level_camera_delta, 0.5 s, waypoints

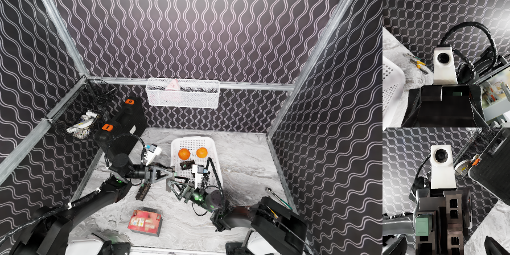R -67 621 284, -87 -27 41, 4 79 61, 83. L -77 599 307, 100 -2 -6, -5 -77 -63, 41. Camera 884, 1 73 68, 100 -1 0

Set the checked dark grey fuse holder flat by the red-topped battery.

R499498496502498500501 L500500500500500500459
